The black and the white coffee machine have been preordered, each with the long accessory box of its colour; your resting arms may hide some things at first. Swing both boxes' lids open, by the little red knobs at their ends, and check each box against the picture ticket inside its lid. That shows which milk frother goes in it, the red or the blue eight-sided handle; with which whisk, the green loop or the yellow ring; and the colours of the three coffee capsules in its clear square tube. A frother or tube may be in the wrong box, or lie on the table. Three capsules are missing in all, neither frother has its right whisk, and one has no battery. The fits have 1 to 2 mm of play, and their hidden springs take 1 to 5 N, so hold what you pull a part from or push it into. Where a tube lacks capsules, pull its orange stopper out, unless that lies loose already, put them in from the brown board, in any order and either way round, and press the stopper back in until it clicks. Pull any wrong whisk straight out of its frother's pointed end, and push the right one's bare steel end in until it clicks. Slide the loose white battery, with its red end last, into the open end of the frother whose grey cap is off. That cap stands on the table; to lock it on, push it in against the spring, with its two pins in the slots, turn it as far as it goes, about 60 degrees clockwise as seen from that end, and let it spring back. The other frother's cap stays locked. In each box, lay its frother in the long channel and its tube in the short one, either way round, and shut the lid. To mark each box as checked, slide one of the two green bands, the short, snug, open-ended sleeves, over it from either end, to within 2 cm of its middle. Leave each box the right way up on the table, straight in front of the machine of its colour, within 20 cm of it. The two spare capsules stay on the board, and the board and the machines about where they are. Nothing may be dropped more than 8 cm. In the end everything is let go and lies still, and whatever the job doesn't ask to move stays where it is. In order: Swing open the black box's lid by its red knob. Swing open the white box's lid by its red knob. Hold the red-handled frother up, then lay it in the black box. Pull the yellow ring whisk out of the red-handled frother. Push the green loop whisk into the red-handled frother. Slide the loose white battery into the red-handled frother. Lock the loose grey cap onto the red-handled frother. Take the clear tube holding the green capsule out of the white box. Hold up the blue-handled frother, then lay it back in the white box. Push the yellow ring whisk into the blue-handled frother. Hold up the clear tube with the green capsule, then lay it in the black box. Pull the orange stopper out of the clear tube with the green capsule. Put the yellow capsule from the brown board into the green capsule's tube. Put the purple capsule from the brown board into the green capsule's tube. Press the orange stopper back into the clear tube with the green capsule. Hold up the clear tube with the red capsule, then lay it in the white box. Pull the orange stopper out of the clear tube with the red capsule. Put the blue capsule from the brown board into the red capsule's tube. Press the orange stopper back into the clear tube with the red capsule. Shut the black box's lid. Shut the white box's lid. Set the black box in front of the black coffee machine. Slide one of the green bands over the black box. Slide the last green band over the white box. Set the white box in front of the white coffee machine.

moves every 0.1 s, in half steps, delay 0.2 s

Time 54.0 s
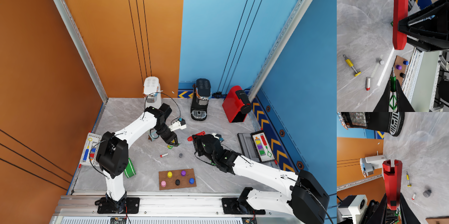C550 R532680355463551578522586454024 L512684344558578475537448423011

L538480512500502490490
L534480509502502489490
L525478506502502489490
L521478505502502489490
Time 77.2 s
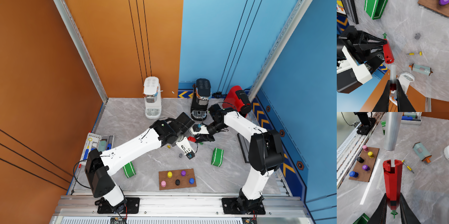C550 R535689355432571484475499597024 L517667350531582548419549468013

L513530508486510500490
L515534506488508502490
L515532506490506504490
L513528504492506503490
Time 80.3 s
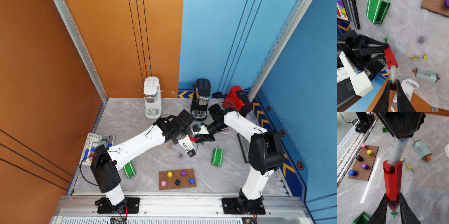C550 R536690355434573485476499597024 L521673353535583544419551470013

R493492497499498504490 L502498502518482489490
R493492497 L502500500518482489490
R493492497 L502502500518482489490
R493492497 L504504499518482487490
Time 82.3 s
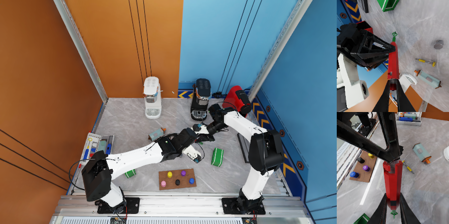C550 R535688354431571483475499597024 L524676351536566566433568469013

R504506501
R504506501
R504506501
R504506501
R504506501
R504506501
R504504501
R502504502
R502504502
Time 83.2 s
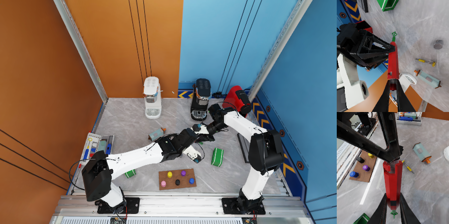C550 R535688355432571483475498597024 L524676351535566567433567469013

R502504500
hold
L500498500500500500528
L500498500500500500528
L500500498500500500522
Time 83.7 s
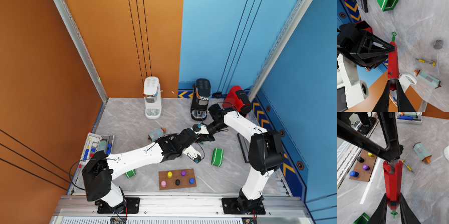C550 R536688355432572484475498597024 L523676352535566567433567469028

hold
hold
hold
hold
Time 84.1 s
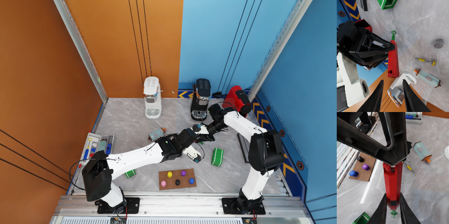C550 R536689354433572483475499597024 L523676352534566567433567469039

hold
R517498505 L493486483
R534496509 L484472466
R550494508 L477466457493492495500
R558494511 L474462453490482489500
R560492511 L477478471483468482500
R556492509 L484492488478460479500
R556494507 L488500498478454475500
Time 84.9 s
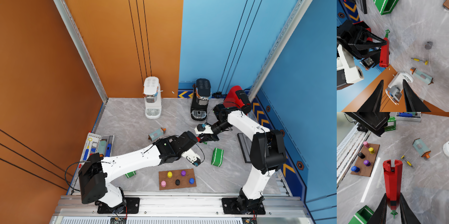C550 R543688356432572485476498597024 L521675345532569565435566462039

R558494505 L494512501476452478500
R558494505 L494520501474450478500
R559494505 L496520501474450478500
R541496502 L494516499474450476500
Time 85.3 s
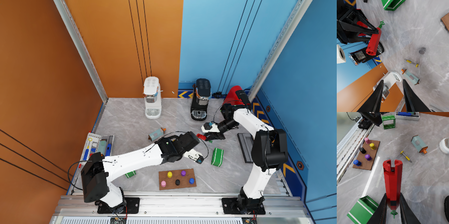C550 R553688358432572486476497597024 L519678345524574562454565440039

R524498496494496499490 L494516499474450476500
R511498492494496499490 L496518499472450474500
R507498495494498499490 L498520498472450474500
R506498497 L498522498472450474500
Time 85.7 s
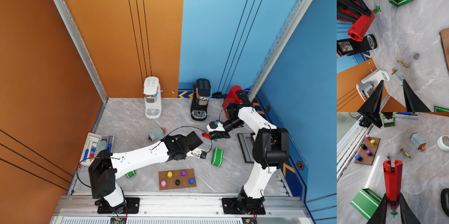C550 R557687359432571485475497597024 L519682344518580558476561424039

R506498497 L497522496470450475500
R504498497 L497522496470452475500
R504500497 L497522496470452475500
L499522496470452475500
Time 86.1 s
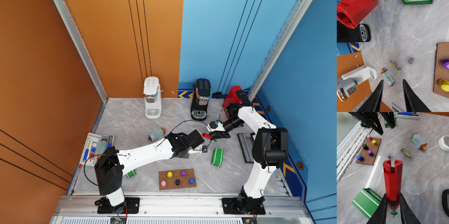C550 R557687358432571483475498597024 L519686345513585551502551414039

L501522496470452475500
L503522495470452475500
L503522495470452476500
L503522493470452476500
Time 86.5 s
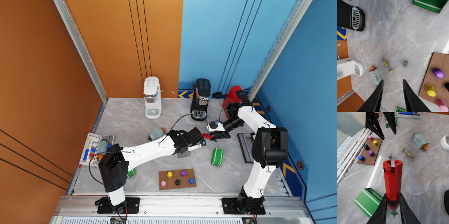C550 R557687358432571482474500597024 L519690345512590542527538412039

L503522493470452476500
L503522493470452476500
L503522495470452475500
L505522495470452475500
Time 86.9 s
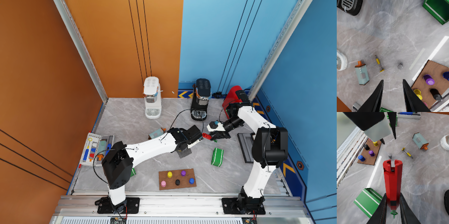C550 R557687358432571482474499597024 L518694344512593534548524416039

L505524495470452475500
L505532495475464482500
L505538495482474487500
L503542495487484492500
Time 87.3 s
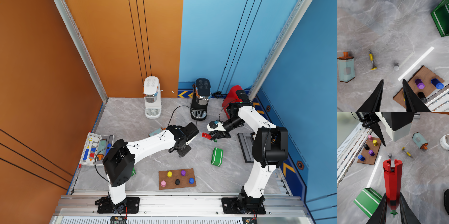C550 R557687358432571483475499597024 L518698345516595525569507428039

L503538495491490493500
L504528499493492493500
L504524501495494495500
L505522503495494495500
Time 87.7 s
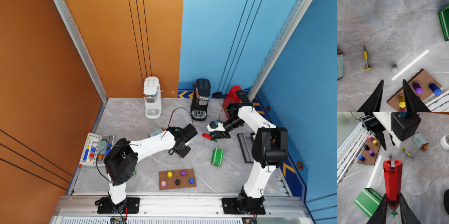C550 R557687358432571483475499597024 L518702344517596522573503431039

L505524503495494497500
L502524502493494497500
L502518502496496499500
L500512500
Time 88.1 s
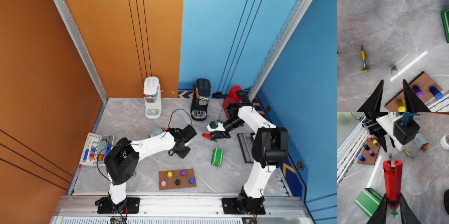C550 R557687358432571483475499597024 L518705345518596522575501434039

L500508500
L500508498
L498506498
L498506498
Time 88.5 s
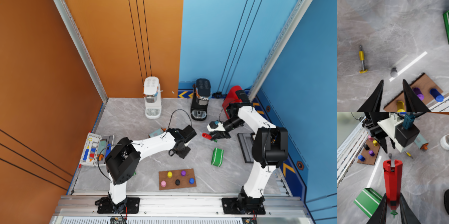C550 R557687358432571483475499597024 L519706345518596522575501434039

L498506498
L498506498
L500504498
hold
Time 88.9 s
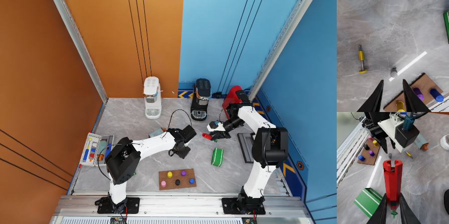C550 R557687358432571483475499597024 L518706345518596521575500434039

hold
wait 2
L502510500500490498500
L504522499500480498500
L504530499500482500500
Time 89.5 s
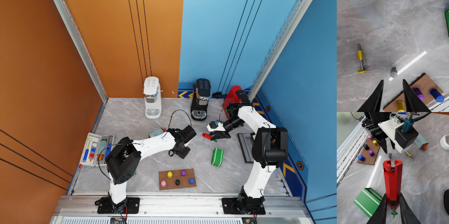C550 R557687358432571483475499597024 L518707344518596520576500435039

L504530499500488500500
L504522501502492500500
L504512501
L505510503
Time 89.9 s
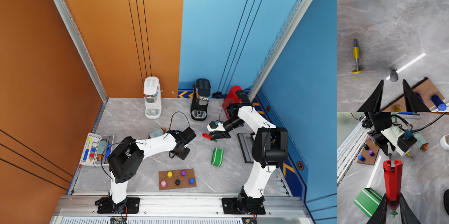C550 R557687358432571483475499597024 L518712344516597519581498441039

L504512501
L504516501
L502518502
L502512502
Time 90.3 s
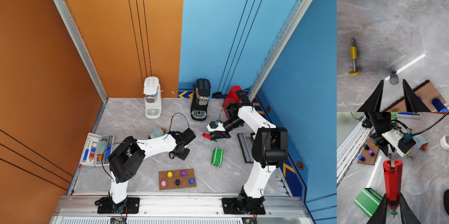C550 R557687358432571483475499597024 L518714344517597520582498442039

L502506502
L504500501
hold
hold
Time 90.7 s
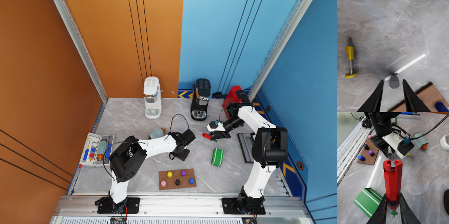C550 R557687358432571483475499597024 L518715345517596520582497442039

hold
hold
hold
hold
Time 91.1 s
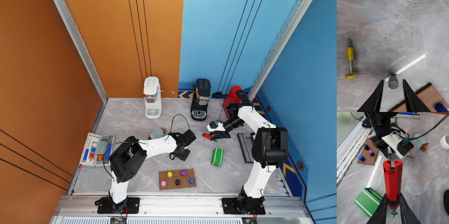C550 R557687358432571483475499597024 L519715345517596521581499442039

hold
hold
L500500498500500500461
L500500498500500500460
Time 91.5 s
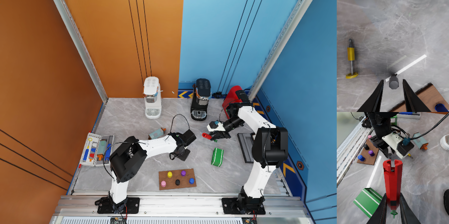C550 R557687358432571483475499597024 L519715345516596522582499442029

L500500500500500500481
L500500500500500500482
L500500500500500500482
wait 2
L500472500
L500442500
L507402505499500494490
L518366511500500486490
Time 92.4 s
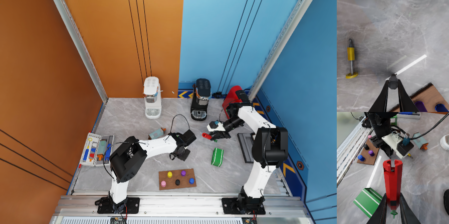C550 R557687358432571483475499597024 L518714344515597521582500442019

L531344515499500472490
L535334515498500460490
L535344515494500452490
L535356515494500448490
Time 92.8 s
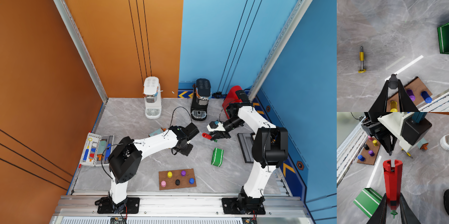C550 R557687358432571483475499597024 L524694348526594522581491442019

L538362512491500445490
L544360509492502440490
L551352512494502436490
L555346515497502434490
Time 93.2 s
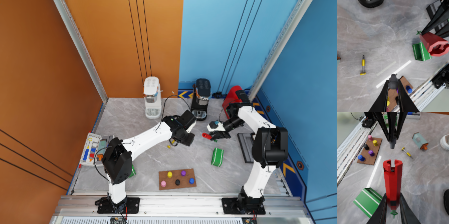C550 R557687358432571483475499597024 L529680351545587519579471445019

L559380515501502445490
L555416511504504459490
L546444507503504471490
L540458508504504477490
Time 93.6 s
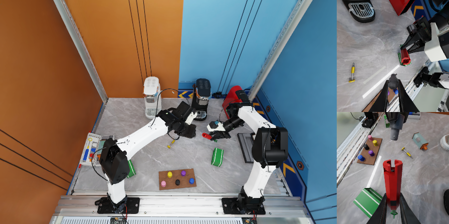C550 R557687358432571483475499597024 L535670354560578518573456448019

L538466510505504481490
L536472510505504483490
L536476508506506485490
L534476507506506485490
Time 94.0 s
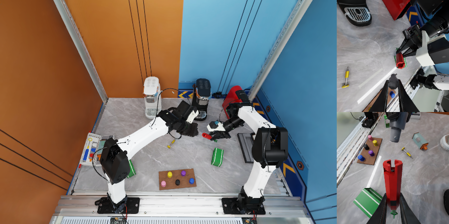C550 R557687358432571483475499597024 L538670355562576518572453448019

L534476507506506485490
L529474505506504487490
L525474504504504487490
L521472503504504487490
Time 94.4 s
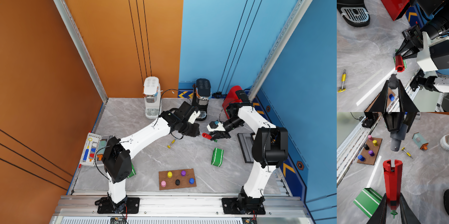C550 R557687358432571483475499597024 L540671355563575519571453448019

L517470503504504489490
L517470503504504489490
L515470504504504489490
L515472504504504489490
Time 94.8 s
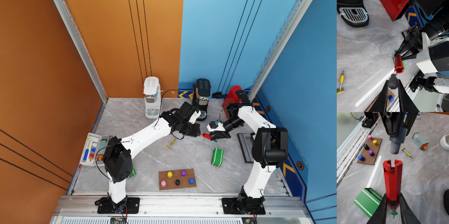C550 R557687358432571483475499597024 L540671355564575519571452448019

L512476502505504491490
L506484501503502495490
L502492500
L500496500
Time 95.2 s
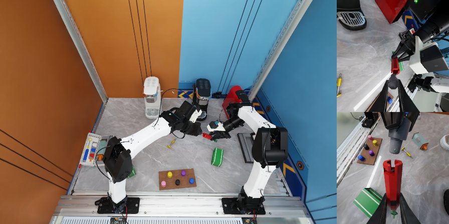C550 R557687358432571483475499597024 L542668356567572519568450446019

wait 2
L504504497
L508508497
L508510497
L508514499
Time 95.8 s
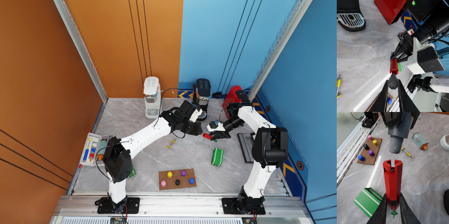C550 R557687358432571483475499597024 L543667355568571519567450445019

L504518501
L505522503
L503524504
L501526504
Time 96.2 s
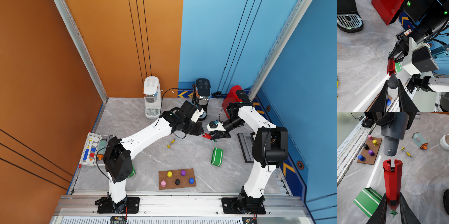C550 R557687358432571483475499597024 L545667355569570519566450444019

L499524504
L497520505
L496520503
L496520503
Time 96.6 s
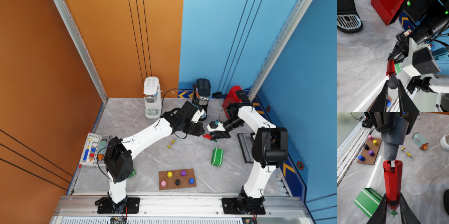C550 R557687358432571483475499597024 L545668355569570519566450444019

L496518503
L496516503
L496514501
L496510501
L498506500
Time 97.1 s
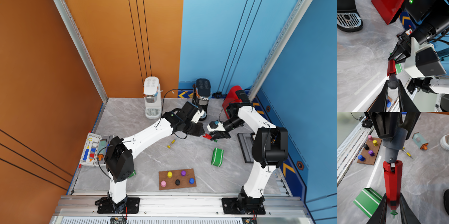C550 R557687358432571483475499597024 L545669355568571519567450445019

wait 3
L502500502
L503500506
L503500508
L506496509
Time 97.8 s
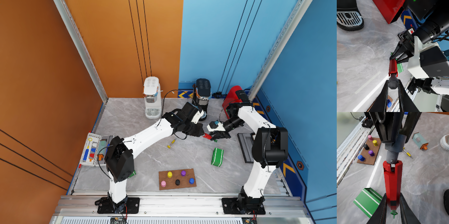C550 R557687358432572483475499597024 L545670356567572519568450446019

L506496511
R498498498 L506494513
R495496497 L506496511
R495496497 L504498510
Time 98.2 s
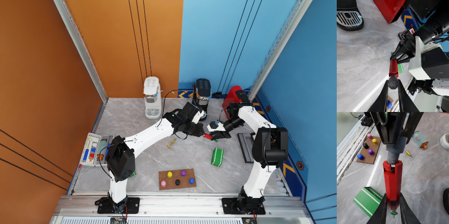C550 R558688359433572483475499597024 L546671356567572518568450446019

R495496497 L501496506506498499490
R497496496 L501498504508498497490
R497498496 L500500502511494494490
R497496496 L498500500515490492490
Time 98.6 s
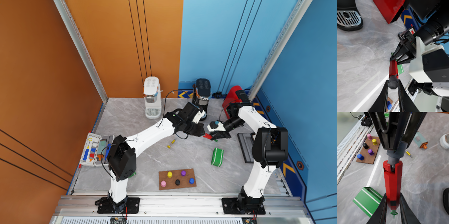C550 R558688359433572484475499597024 L547672357568571519567450446019

R493494495 L495498497517488491490
R493494495 L495498497515488492490
R493494497 L493500495515488492490
R493494497 L493500495513488492490
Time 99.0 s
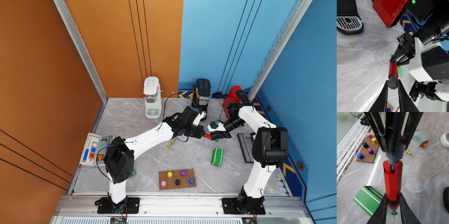C550 R559688359433573483475499597024 L547673356571566526567451444019

R493494497 L495502495513488492490
R496494499 L495502497513488494490
R496494499 L497504496513488494490
R496494499 L500504498512490496490
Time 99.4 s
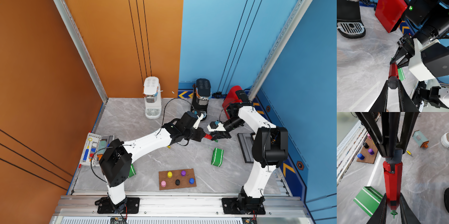C550 R558688358433573483475500597024 L547674356572560535567451444019

R496496499 L500504498508492497490
R496496499 L498504498
R496496499 L497504496
R495494497 L497504496
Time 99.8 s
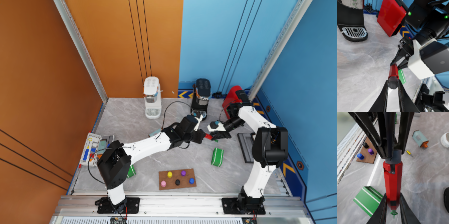C550 R558688359433573484475499597024 L548674356572556541568452444019

R495494497 L497504496
R495494497 L497504494
R495494497 L497504494
R495496497 L497504494
R495496497 L497504496511510506490
R495496497 L497504496522522509490
R495496497 L497504496530532511490
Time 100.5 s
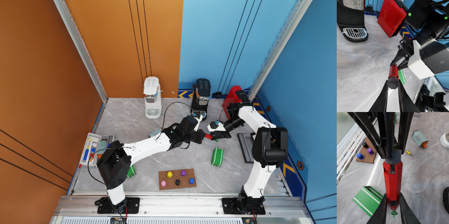C550 R558688359433573484475499597024 L548674356572556541568453444019

R495496497 L497504496534538513490
R495496497 L499504494536542512490
R497496496 L499504492538544512490
R497496496 L499504492538544512490
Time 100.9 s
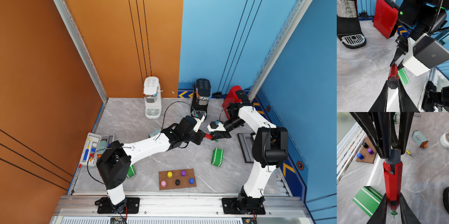C550 R558688359433573484475499597024 L548674356576553538559467427019

R495496497 L499504492541544514490
R497496496 L499506492541544514490
R497496496 L499506494541544514490
R497498496 L499508494541546514490
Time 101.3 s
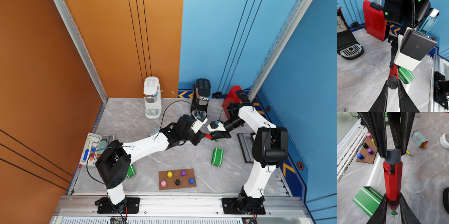C550 R558688359433572484475499597024 L548673355580551533547482414019

R499498496 L499508494539546514490
L501510494539546514490
L501512496539544514490
L502512498537544514490
